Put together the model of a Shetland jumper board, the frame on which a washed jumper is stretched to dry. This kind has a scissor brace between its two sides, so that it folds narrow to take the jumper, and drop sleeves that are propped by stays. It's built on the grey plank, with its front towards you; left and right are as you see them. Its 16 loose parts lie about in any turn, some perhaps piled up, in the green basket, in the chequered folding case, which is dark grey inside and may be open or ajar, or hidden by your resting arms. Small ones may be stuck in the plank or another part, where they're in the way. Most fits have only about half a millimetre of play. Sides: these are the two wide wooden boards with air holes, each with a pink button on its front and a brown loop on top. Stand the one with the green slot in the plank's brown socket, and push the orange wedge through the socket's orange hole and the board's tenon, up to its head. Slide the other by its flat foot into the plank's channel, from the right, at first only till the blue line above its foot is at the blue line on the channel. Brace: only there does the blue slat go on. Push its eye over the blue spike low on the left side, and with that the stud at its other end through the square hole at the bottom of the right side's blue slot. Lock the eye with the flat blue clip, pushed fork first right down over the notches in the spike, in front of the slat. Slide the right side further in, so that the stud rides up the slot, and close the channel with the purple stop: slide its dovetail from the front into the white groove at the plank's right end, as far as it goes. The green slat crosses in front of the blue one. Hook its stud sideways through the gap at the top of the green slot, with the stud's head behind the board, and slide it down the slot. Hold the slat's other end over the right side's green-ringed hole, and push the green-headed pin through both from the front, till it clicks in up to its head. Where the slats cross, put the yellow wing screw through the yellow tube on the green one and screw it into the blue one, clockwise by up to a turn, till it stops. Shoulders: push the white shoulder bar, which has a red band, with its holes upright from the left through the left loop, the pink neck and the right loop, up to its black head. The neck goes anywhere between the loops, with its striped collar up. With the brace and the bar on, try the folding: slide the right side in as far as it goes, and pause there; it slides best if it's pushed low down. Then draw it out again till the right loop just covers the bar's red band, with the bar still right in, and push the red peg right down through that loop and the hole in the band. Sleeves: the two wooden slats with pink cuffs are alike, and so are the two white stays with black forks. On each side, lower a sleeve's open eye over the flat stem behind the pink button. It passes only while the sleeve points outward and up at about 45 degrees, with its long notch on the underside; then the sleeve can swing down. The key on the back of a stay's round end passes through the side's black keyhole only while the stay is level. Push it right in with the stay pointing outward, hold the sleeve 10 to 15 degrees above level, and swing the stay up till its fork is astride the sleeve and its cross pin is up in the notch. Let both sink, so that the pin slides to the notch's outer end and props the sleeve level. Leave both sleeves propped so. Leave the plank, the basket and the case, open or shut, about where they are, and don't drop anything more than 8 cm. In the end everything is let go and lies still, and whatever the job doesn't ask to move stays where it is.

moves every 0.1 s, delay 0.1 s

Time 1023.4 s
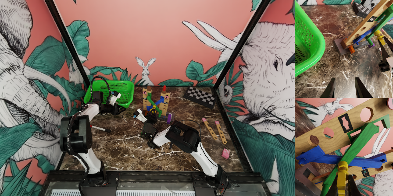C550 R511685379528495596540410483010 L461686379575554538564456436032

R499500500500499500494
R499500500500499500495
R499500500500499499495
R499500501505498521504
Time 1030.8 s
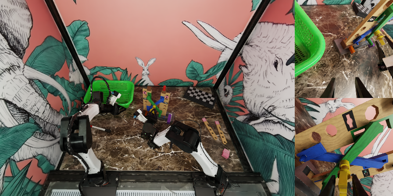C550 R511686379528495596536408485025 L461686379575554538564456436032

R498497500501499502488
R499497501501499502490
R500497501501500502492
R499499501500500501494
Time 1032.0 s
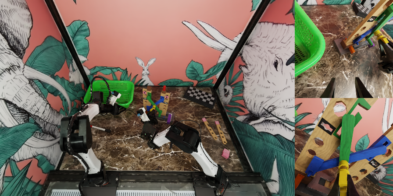C550 R511686379528495596580447473010 L461686379575554538564456436032

R500500503521496577500
R500500504521496578500
R500500504521496579500
R500500504521496578500
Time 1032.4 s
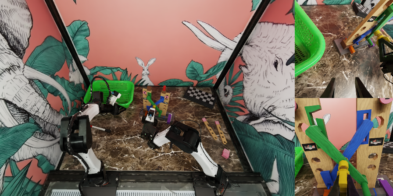C550 R511686379529496596594521472010 L461686379575554538564456436032

R500500504521496578500
R500500504521496577500
R500500504521496577500
R500500504521496577500
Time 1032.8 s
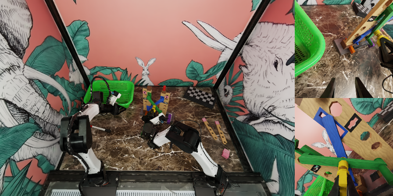C550 R511686379529497596552585487010 L461686379575554538564456436032

R500500504521496577500
R499500505521496577500
R499500504515497555500
R499500504509498533500
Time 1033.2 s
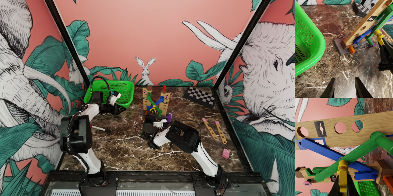C550 R510686379528498596480598508010 L461686379575554538564456436032

R499500504504499515500
R499500504502499506500
R499500504
R499500504
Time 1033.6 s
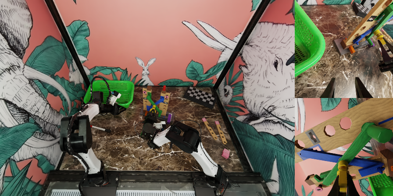C550 R510685379528498596460591514010 L461686379575554538564456436032

R499500504
R498500503
R498500503
R498500502
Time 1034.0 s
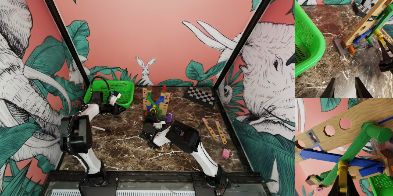C550 R510685379528498596460590514010 L461686379575554538564456436032

R498500502
R498500502
R498500502
R498500502
R498500502
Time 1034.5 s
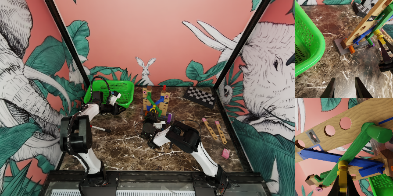C550 R510685379528498596460591513010 L461686379575554538564456436032

R498500502
R498500502
R499500501
R500500501500500500500
R500500501500500500540
R500500501500500500540
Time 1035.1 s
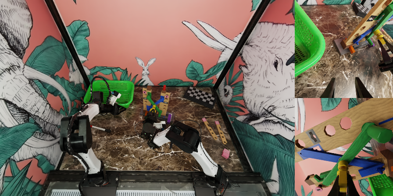C550 R509685380526498596460591513025 L461686379575554538564456436032

R503502499499502500526
R508507495498504499500
R509508494498505499500
R509507494498504499500
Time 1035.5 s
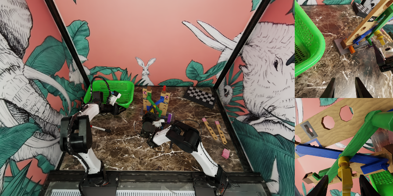C550 R508684381524497597460591513051 L461686379575554538564456436032

R508506495498504500500
R506504497499503500500
R503500498494503479500
R501499499488502458500
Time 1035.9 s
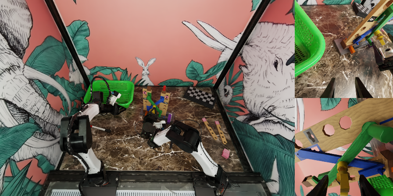C550 R510686380528498596463592512051 L461686379575554538564456436032

R500499499483502439500
R499499499480502430500
R499498499479502425500
R498498499479502422500
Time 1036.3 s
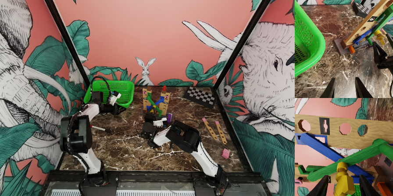C550 R511686380529498596513599498051 L461686379575554538564456436032

R498498499478502420500
R498497498478502420500
R497498498478502421500
R497498498479502421500
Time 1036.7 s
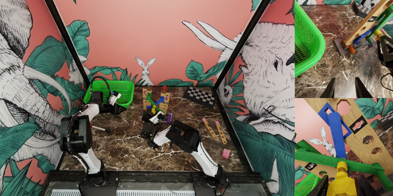C550 R511686380530497595576561478051 L461686379575554538564456436032

R497498498479502421500
R497498498479502421500
R496499498479502421500
R496499498479502421500
